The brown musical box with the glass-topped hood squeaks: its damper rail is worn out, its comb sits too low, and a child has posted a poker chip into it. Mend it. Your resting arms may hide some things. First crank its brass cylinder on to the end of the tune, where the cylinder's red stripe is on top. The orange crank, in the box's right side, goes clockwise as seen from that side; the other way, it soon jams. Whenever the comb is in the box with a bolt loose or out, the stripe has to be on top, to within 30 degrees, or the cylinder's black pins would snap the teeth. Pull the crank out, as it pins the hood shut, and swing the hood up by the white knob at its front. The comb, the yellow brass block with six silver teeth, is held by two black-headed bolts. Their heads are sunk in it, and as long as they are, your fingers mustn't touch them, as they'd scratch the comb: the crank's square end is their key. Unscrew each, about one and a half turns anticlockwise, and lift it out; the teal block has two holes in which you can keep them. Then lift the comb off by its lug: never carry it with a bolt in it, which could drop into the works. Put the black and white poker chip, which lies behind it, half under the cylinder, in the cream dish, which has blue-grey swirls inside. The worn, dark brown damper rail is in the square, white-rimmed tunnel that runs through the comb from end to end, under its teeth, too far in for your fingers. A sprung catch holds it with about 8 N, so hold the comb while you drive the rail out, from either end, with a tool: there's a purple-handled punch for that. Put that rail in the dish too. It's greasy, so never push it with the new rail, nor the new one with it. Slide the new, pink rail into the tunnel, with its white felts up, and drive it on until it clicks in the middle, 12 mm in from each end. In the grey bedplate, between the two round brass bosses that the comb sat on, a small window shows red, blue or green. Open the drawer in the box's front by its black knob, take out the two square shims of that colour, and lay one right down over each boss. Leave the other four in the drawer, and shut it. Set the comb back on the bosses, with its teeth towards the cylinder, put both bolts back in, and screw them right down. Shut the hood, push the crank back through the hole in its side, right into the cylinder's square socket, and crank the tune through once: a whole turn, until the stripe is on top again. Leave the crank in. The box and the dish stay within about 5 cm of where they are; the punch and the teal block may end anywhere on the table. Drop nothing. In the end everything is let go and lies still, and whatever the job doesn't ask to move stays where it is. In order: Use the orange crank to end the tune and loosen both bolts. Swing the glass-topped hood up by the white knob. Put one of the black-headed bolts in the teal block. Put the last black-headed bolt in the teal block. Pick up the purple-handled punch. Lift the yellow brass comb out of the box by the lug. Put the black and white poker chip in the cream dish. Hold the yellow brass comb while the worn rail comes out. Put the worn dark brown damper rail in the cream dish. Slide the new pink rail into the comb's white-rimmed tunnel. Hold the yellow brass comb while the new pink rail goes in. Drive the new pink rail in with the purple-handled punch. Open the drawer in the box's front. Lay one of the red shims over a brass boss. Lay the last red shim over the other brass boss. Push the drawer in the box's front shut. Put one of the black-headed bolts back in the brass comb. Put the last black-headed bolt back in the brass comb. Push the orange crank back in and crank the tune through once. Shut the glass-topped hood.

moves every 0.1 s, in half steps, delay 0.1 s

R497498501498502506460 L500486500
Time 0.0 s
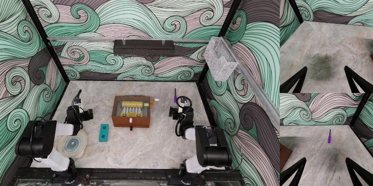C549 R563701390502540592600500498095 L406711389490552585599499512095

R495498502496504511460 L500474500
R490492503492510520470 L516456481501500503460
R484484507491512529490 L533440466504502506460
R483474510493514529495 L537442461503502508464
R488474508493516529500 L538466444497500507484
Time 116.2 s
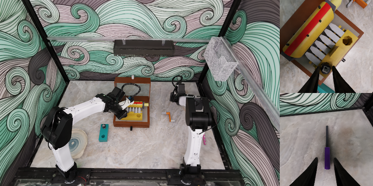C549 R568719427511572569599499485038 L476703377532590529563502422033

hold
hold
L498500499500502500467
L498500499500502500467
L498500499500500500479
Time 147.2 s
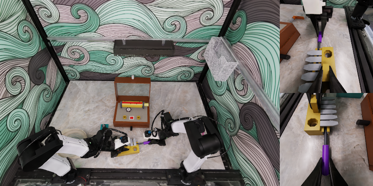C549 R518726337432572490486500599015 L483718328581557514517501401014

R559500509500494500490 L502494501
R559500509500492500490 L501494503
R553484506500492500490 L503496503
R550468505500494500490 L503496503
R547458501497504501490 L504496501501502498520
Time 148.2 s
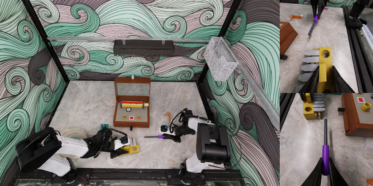C549 R539718341432573507504494600015 L483718327581558512515499401033

R541498488490552504490 L494468509
R543498496492554503490 L491452507
R541496499494554504490 L493432508505500493500
R540498501494552504490 L503412510509502488500
R528500500491538505490 L514418514510504485500
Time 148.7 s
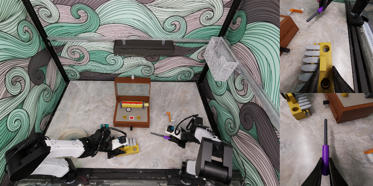C549 R546717339437573529538496593015 L478715326577563513518498402033

R525500501492534503490 L517420511510504485500
R523502501492530503490 L517428511508504486500
R525502497494530504490 L520422510510504485500
R522502498494526504490 L522418515512504481500
R518508499494522504490 L524430516513504479500
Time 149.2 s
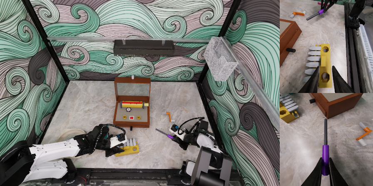C549 R551716340443572539555497584015 L477708326575565512518497402033

R513514499497518503490 L524442516513504479500
R512518498497516503490 L526446515513504479500
R513518501497516501490 L528444516513506477500
R514516503497514501490 L530442516515506478500
R511512504499512502490 L532442517516504476500
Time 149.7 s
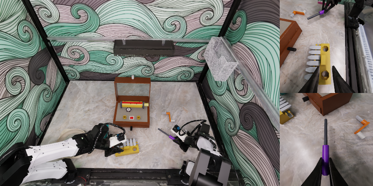C549 R553719339447573543562499579015 L476708326574566512519496402033

R509508504499508502490 L530444516513504477500
R506506502 L525454512513504479500
R504504501 L520466510509504484500
R502504501 L512478507506502490500
R503504499 L507488505504500495500
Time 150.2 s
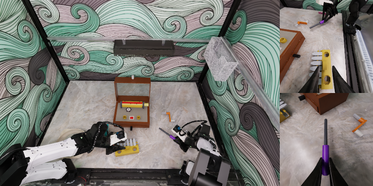C549 R553719340448572545564498577015 L480702327580558514517500401033

R501504498 L503494503
hold
hold
hold
hold
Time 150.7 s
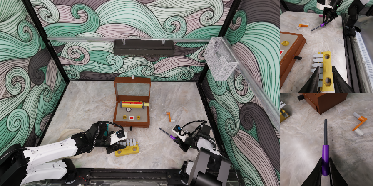C549 R554720340448573545565500576016 L480701328581557514517501401033

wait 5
L498504499
R500502500 L499492502499498502521
R500506500 L499478504499498502521
R500514500 L499478525497482501512
R499520502 L498488542495468502500
R500522504 L497506557491456505500
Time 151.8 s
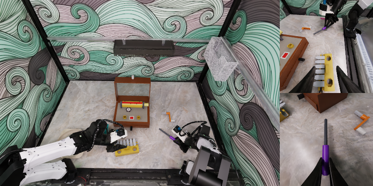C549 R553722339447573544565501576016 L481696331581555520522503402054

R501520507 L497512568489448506500
R503516508 L499512577491444505500
R503514510 L501508578493444501500
R503508508 L502504581496442500500
R503502508 L502502581496442500500
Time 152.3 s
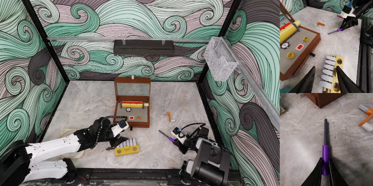C549 R553726339447573544565502576016 L480699343569561540550500413054

R501496507503500497520 L502500581496442499500
R500496504503500499520 L498502581496440499500
R500498504503500499517 L496504580496440499500
R503498503 L495506578496440500500
R501492503 L495506578496440500500
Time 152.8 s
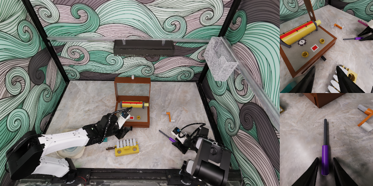C549 R554726340448573545565500576034 L481698357552562559575500434054

R500488500 L492510574496440500500
R500474500 L486518572494440504500
R498462499 L483524569493440506500
R500450500 L482524566491440505500
R498446499 L480524565491440505500
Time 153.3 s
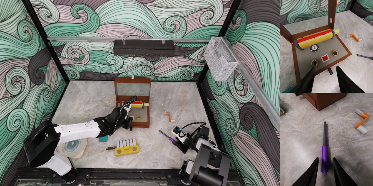C549 R554722340449572547565497576034 L483697372530563572593498462054

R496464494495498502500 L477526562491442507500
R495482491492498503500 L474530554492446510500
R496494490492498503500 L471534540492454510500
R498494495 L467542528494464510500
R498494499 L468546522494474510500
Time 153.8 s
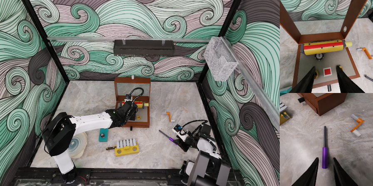C549 R554718339448572545565500576034 L484697382511565576599498488054

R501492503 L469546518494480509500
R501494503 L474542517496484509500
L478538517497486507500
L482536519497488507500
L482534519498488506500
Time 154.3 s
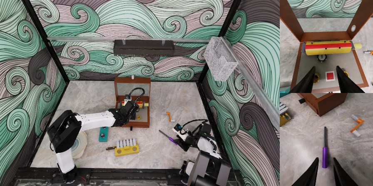C549 R554717340448573545565500576034 L483701384506566575600499493054

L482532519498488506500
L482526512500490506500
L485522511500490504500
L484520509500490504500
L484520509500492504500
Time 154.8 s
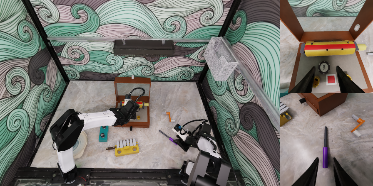C549 R554717340448573544565500576034 L483703385504566575600500494054

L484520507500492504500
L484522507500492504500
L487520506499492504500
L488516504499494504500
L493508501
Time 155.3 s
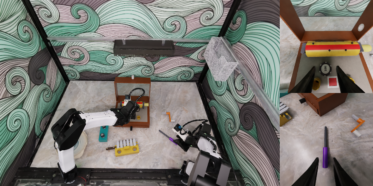C549 R554717340448573544565500576034 L481705386501566575600501498054

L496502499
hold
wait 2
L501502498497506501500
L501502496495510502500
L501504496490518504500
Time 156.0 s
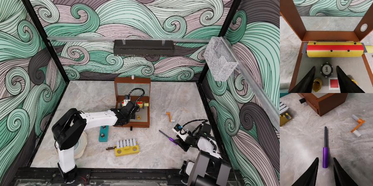C549 R554717340448573545565500576034 L481705386500566575600501499054

L504506495485528505500
L506506491481536505500
L509502488479542504500
L514498486479544504500
L517490485480546503500
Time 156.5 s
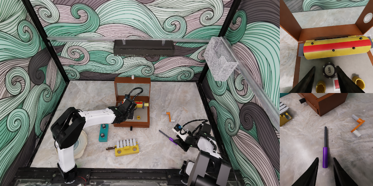C549 R554717340448573545565500576034 L479709387507574567599505484054

L520486487480544501500
L522486487484544498500
L520492488488534497500
L516498487493524497500
L517500490497516497500
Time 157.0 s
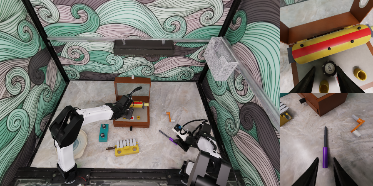C549 R554717340448573545565500576034 L480710386516581557594504467054

L514502491498512495500
L513508494500510496500
L513506494500510496500
L511506494499508497500
L509508493499508497500
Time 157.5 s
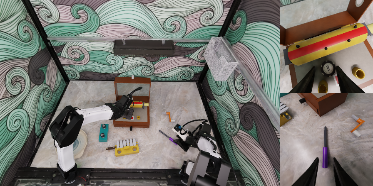C549 R554717340448573545565500576034 L481710386518580557594504465054

L509508493497508497500
L509508493497508497500
L509508493497508497500
L507508494498506499500
L504506495
L503504497
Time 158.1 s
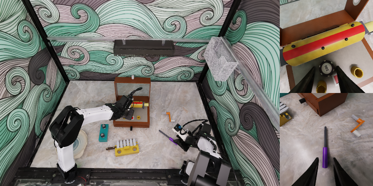C549 R554717340448573545565500576034 L482711386520581556593503463054

hold
hold
hold
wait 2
L501500498500500500477
L500500500500500500477
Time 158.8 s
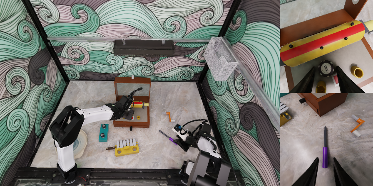C549 R554717340448573545565500576034 L482711385521581555592503462041

L500500500500500500487
L500500500500500500494
L500500500500500500494
L500500500500500500494
R486498497501496503500 L498494499500500500504
R472498495500490504500 L500490500
R444494488503480508500 L500470496
R422492484504472512500 L499450493
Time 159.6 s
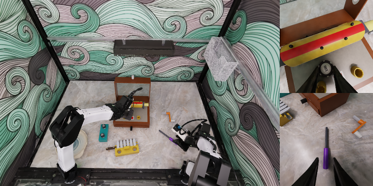C549 R551717339445572542561500579034 L482711385521581555592503462038

R427492484503476514500 L499442493
R423496478500476517500 L496418490
R418496478500474517500 L494394487
R422494480502476516500 L494390487507500494500
R428492482502478516500 L473414476506508496500
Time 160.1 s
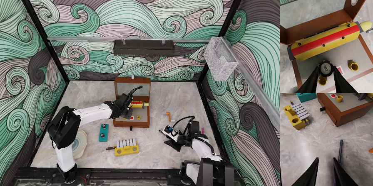C549 R535715336433568530541501591034 L480703384519582554592503462038

R432492486502480516500 L448448462503514497500
R427492484501478518500 L428476448500520500500
R445496487500484515500 L438484460500516500500
R447498487499484514500 L444480467503518497500
R442496488499482513500 L447478466504522495500
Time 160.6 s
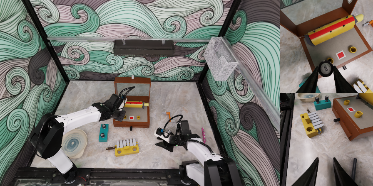C549 R524714334425562521528502596034 L470700376523583551589504455038

R429496484501476513500 L434484456503524497500
R444494488501482513500 L452476470506520496500
R447492494503484514500 L454478469506522496500
R441488491503482514500 L450482463504524495500
R430488487505476515500 L432490454503526497500
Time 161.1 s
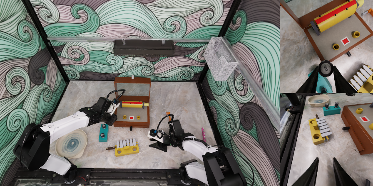C549 R513714330419559508513503599034 L457701368528583548584503445038

R443486492503482514500 L450484463503522497500
R444480501507482516500 L454486458503524497500
R437478501509480516500 L449492454501526498500
R425478494508474518500 L432498443499528497500
R441480496507480516500 L450494452501524498500
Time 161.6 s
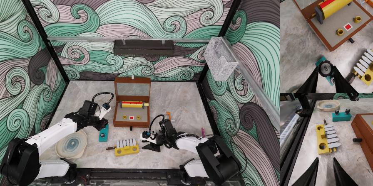C549 R501714327416554495497503600034 L443702362533583546578504438038

R449486499507484516500 L455496450499528497500
R453492499506484513500 L453498445499530497500
R447500494506482513500 L438502439498530499500
R457498496504484512500 L455498445499528497500
R472490500506492511500 L461498441499532497500
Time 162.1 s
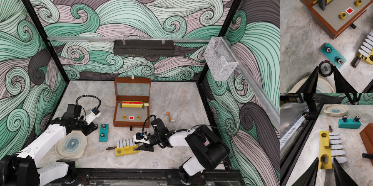C549 R493715325415550486485502599034 L430703355536583542571504430038

R486486503504496510500 L457502440497532497500
R491486501503498508500 L445504433497532497500
R494490500502498505500 L464500440498530495500
R494492500 L468500435499534493500
R496494499 L466498435499536493500
